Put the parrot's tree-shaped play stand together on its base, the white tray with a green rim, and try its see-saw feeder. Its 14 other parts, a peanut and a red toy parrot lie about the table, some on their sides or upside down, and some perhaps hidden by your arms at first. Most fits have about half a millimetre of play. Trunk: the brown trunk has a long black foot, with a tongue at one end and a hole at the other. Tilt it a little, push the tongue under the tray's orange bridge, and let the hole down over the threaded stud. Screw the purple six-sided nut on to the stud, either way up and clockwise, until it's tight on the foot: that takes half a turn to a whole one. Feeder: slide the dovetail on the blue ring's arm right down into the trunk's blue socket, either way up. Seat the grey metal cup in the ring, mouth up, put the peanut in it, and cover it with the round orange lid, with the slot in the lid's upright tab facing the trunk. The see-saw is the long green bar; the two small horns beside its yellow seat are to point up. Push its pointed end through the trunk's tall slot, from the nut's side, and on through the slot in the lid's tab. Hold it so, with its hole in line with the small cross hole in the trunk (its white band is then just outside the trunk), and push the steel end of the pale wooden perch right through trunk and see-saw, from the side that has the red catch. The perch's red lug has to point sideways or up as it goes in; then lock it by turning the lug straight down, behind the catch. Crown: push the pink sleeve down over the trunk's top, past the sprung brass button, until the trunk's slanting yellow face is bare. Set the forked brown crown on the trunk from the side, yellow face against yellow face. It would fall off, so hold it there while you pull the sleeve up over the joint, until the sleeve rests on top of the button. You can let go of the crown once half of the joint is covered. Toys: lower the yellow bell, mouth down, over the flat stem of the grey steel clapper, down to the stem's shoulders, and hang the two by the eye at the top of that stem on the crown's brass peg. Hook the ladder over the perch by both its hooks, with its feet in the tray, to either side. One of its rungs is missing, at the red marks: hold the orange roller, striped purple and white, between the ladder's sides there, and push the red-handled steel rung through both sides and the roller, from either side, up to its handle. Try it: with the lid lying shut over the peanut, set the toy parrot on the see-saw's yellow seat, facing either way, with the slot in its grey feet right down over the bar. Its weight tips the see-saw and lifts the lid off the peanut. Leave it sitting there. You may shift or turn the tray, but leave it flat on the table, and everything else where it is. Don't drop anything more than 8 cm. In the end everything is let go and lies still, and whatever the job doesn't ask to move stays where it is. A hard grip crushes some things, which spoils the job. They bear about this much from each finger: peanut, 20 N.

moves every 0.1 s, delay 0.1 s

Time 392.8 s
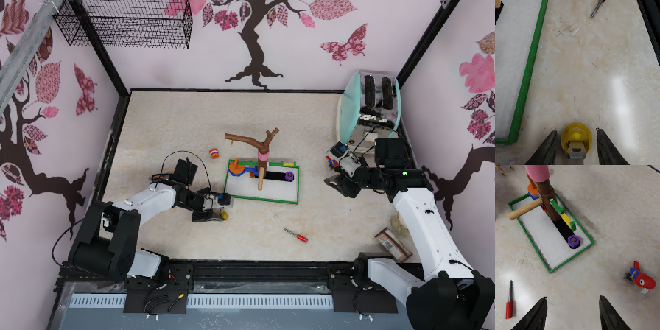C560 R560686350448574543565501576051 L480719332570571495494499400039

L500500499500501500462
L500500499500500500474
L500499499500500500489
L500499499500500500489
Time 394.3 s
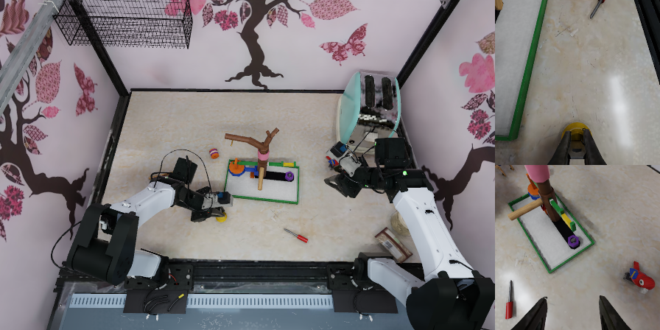C560 R560686350448574543565501576051 L479717332568573495495497400013

L500474510495488512490
L496475511493484515490
L494475515493479518490
L493475518494476518490
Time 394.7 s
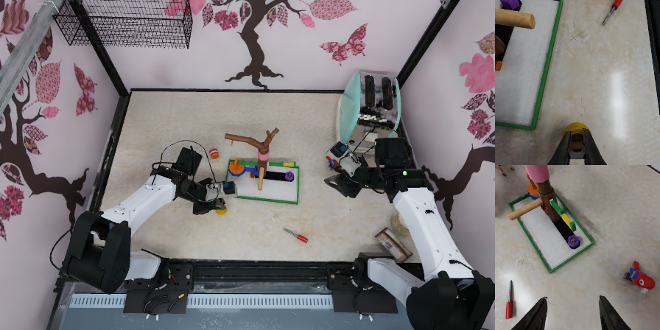C560 R560686350448574543565501576051 L480709335560580498505494400013

L494474519496474517490
L494474520498473516490
L496473520499472514490
L497472521500471512490
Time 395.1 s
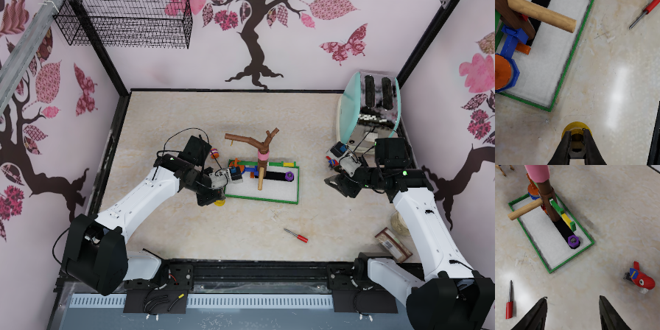C560 R560686350448574543565501576051 L480701341546589507527494404013

L498473521501471510490
L498475521501470508490
L498478520502470507490
L499478520503470506490
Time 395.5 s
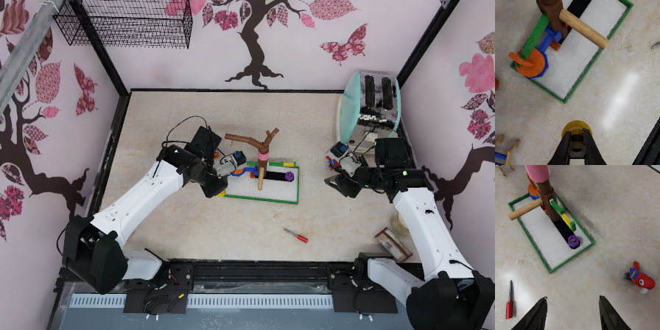C560 R560686350448574543565501576051 L481692345534592518550499414013

L500478521505470504490
L500478522506470503490
L500478522508470502490
L501478523509470501490
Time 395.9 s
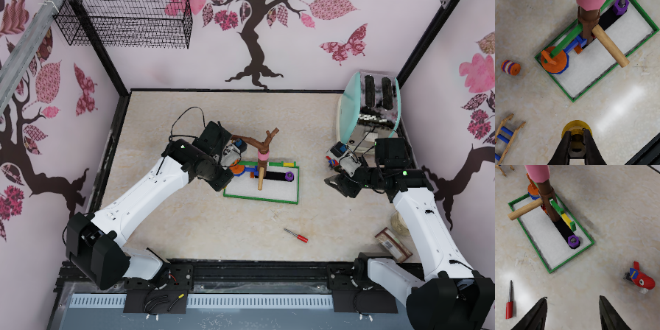C560 R560686350448574543565501576051 L482687349524593529571504429013

L502479523510471499490
L502479523511471498490
L503480523511471496490
L504479523512472494490
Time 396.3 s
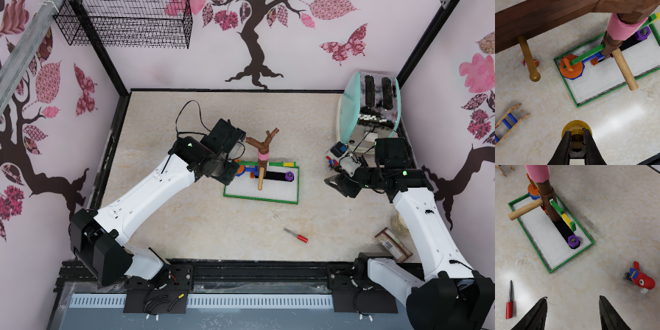C560 R560686350448574543565501576051 L483682353515591539586508449013

L506480523512474492490
L508481523512475491490
L509482525512478491490
L508483527512481492490
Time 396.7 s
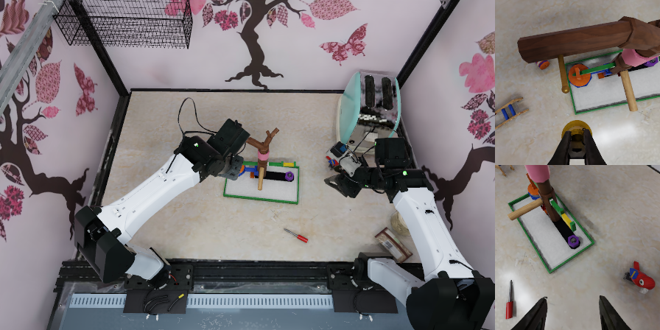C560 R560686350448574543565501576051 L485679356510588547595506469013

L506484526512485494490
L505485525511488495490
L505485523510491496490
L506486523509493496490
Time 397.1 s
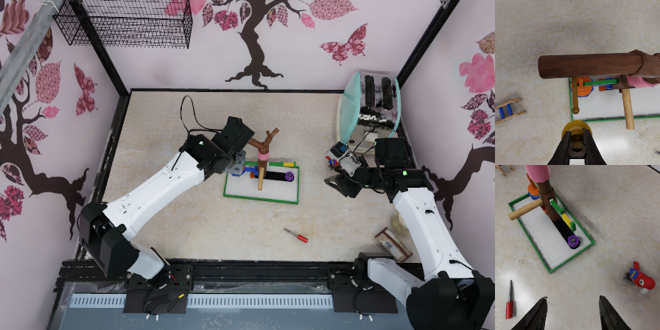C560 R560686350448574543565501576051 L485679360506586551598504482013

L505487523509493496490
L505488522509494497490
L504488519508495497490
L503487517508496497490
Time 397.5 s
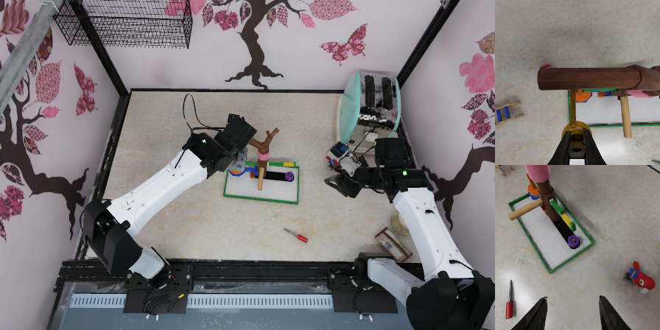C560 R560686350448574543565501576051 L487679362506585553599503485013

L503486516507496497490
L502487515507496498490
L502487515507497498490
L501489514507497498490
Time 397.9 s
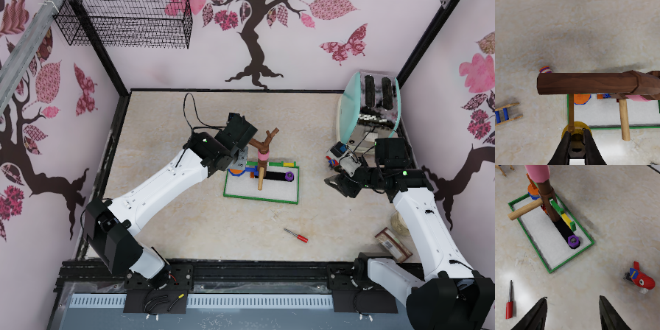C560 R560686350448574543565501576051 L487678363506584554599502485013

L501490512506497498490
L501493508504498499490
L501495505
L501498502
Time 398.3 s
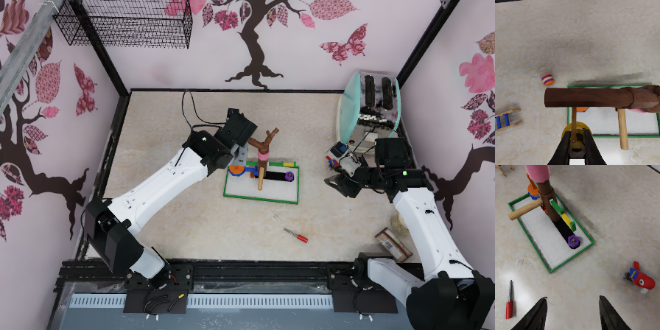C560 R560686350448574543565501576051 L487675366506581558599501488013

hold
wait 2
L499501499499500499490
L497501499
L498501499
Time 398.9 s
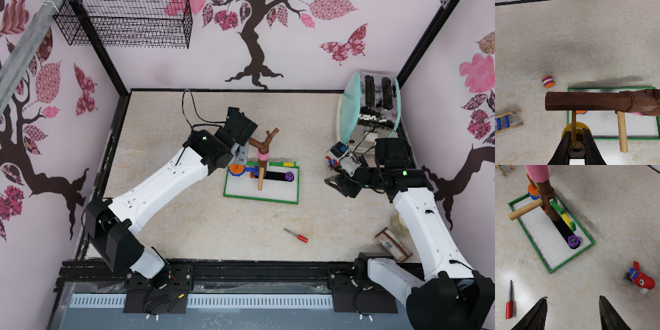C560 R560686350448574543565501576051 L487675366506581559599501489013

L499501498
L501501497
L501501497
L501501497
L501501497
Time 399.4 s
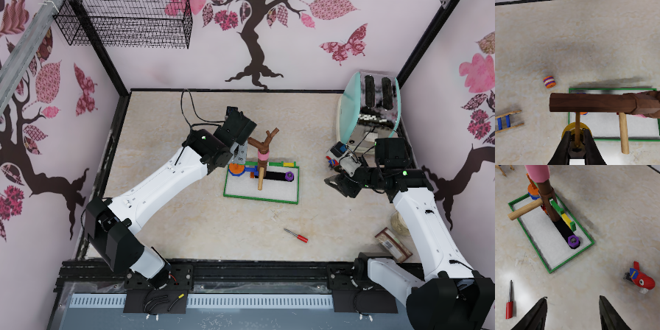C560 R560686350448574543565501576051 L487675367506581559599501489013

L500501497
L500501497
L499501498
L499501498
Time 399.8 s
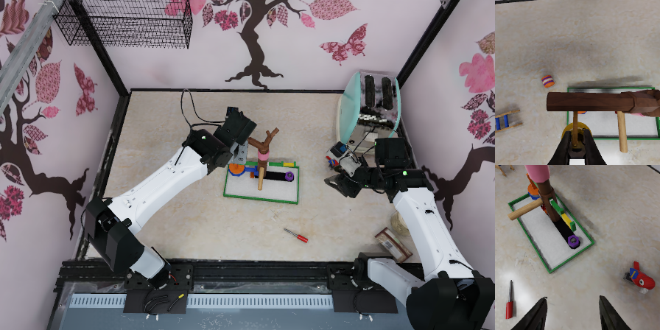C560 R560686350448574543565501576051 L487675366506581558599500489013

L499500498
hold
L499498499
hold
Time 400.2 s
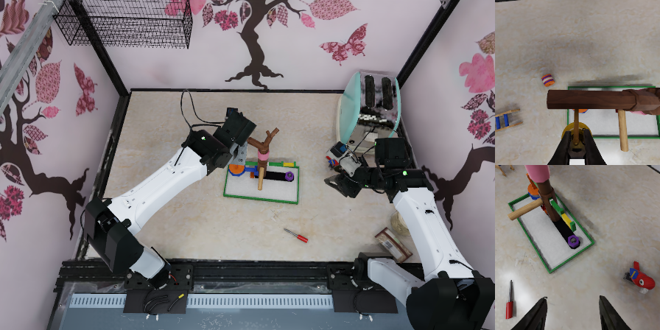C560 R560686350448574543565501576051 L487676366507581558599500489013

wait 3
L500501501
L500501501500500499490
L500501502
L500501504
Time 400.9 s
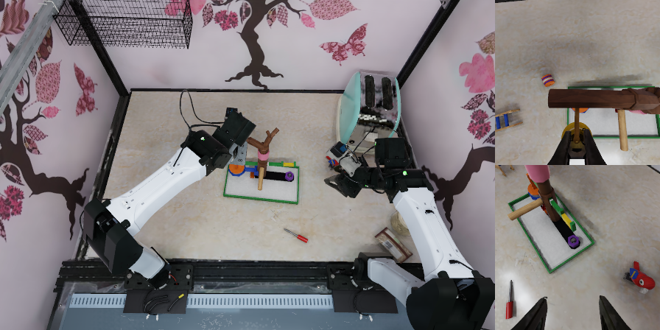C560 R560686350448574543565501576051 L487676366507581558599500488013

L500500505
L501500506
L501500506
L502501506
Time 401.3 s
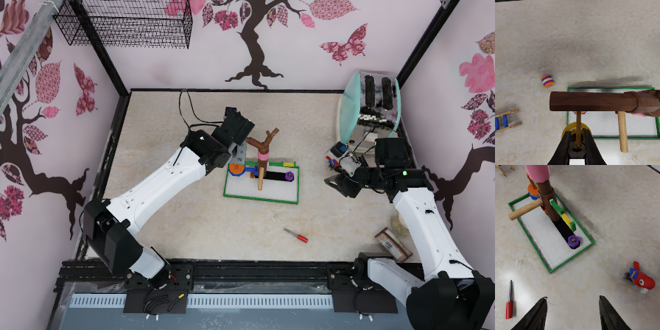C560 R560686350448574543565501576051 L487676367507581558599499489013

L502501506
L502501505
L502501505
L502501504
L503501504
L503501504
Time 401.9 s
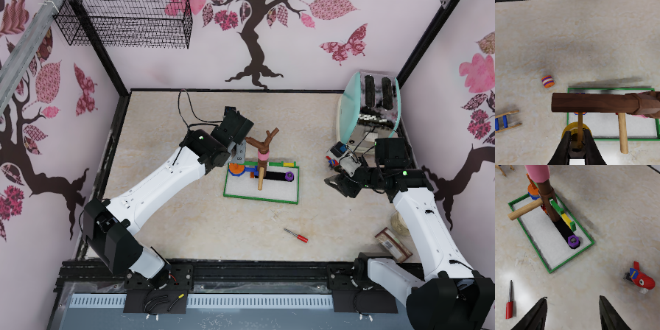C560 R560686350448574543565501576051 L486676367508581558599499489013

L502500504
L501498503
L501497501
L501498500
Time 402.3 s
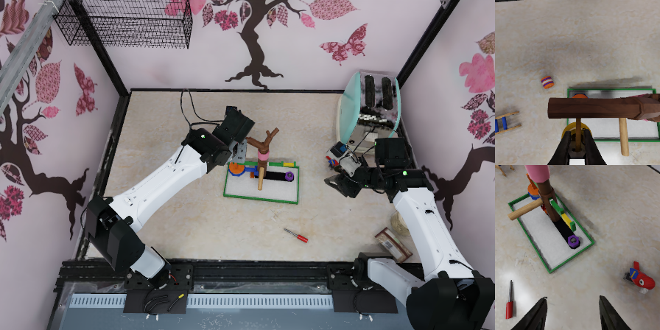C560 R560686350448574543565501576051 L487676368507581558599499489013

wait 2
L501500501500501500490
L501500503
L501501505499501501490
L501502506
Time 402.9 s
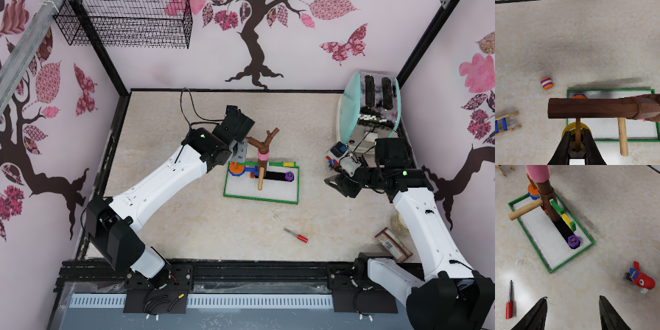C560 R560686350448574543565501576051 L487676368508581558599499488013

L500503506
L499504504
L499503503
L499503502
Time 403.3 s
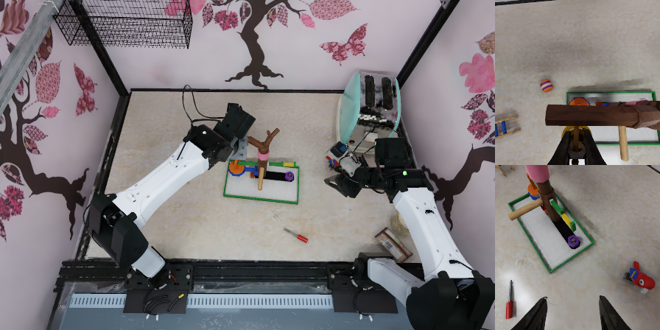C560 R560686350448574543565501576051 L487676370507581558599499488013

L500502501
hold
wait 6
L499501500500500500526
L499500500500500500526
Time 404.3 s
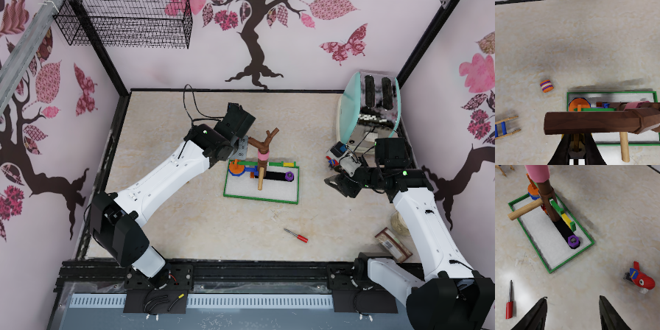C560 R560686350448574543565501576051 L487677371507582557599500488015

L500501500500500500522
L500501499
hold
hold
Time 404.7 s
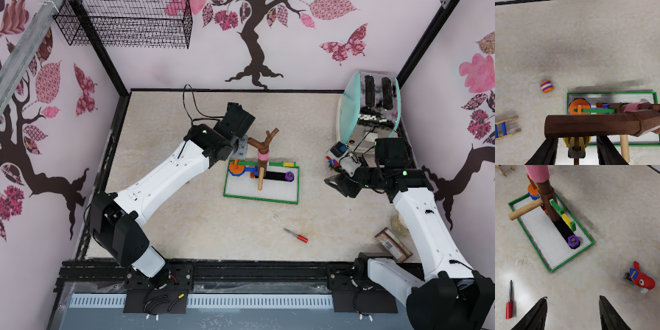C560 R560686350448574543565501576051 L487676371507581558599500488038

hold
L500497496
L500493493
L498486488
L496480484499500501500
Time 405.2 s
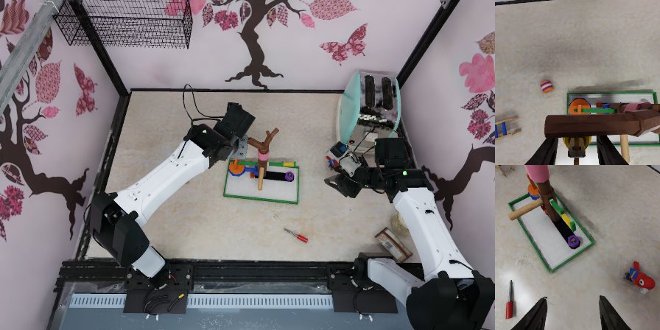C560 R560686350448574543565501576051 L487676371507581558599500488038

L490478482498503504500
L483478480496505507500
L473484480493509512500
L468490480490512515500
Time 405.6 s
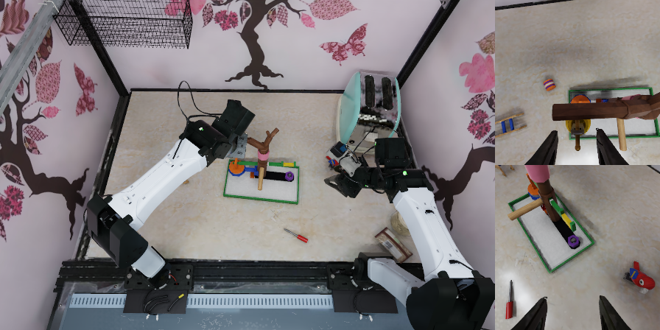C560 R560686350448574543565501576051 L486671368507582557599502484038

L463495482487515517493
L462497482486517517493
L465499484486520516495
L467502486486522515500
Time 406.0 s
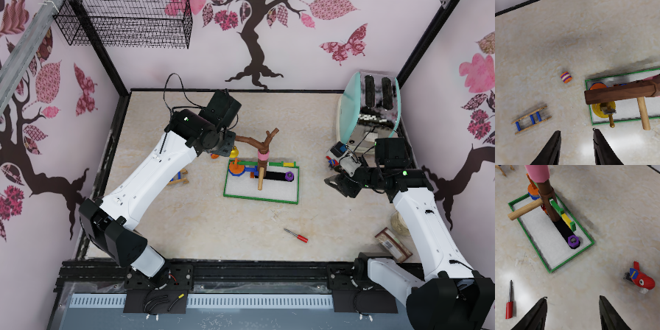C560 R560686350448574543565501576051 L476667367502587550595514472032

L467506486485523514500
L468509487485524512500
L468515486484525511500
L468518485483526510500
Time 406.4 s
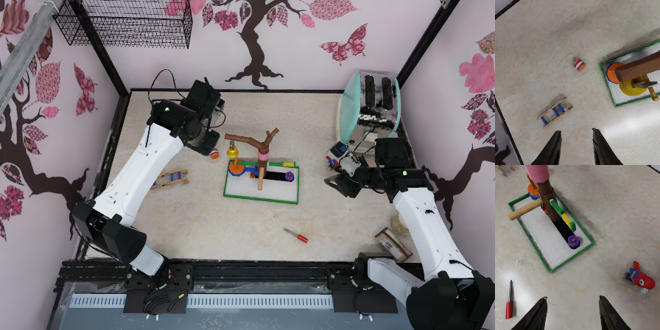C560 R560686350448574543565501576051 L465667366499591541586521454032

L468524485483527508500
L468529484482528506500
L469536485483528504500
L471539486485529503500
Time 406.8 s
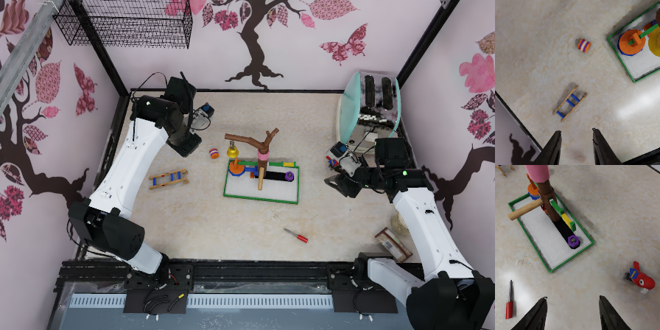C560 R560686350448574543565501576051 L453672366499595530573521435032

L483531489488523501500
L485529494492522499500
L485530499495522497500
L483533498495520497500
